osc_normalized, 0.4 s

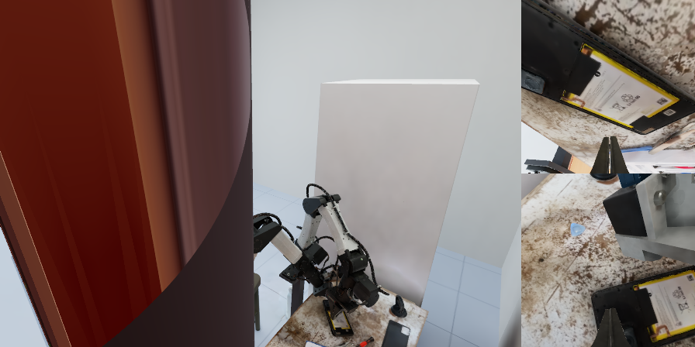R 212 151 42, 59 35 -72, 52 -86 1, 0. L 255 67 41, -16 -24 -96, 97 -23 -10, 2. Camera 530 -649 874, -62 70 -36, 75 66 0

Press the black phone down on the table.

[-0.001, -0.005, 0.001, 0.001, -0.004, 0.000, 1.00, 0.001, -0.002, 0.004, -0.002, -0.002, -0.002, 1.00]
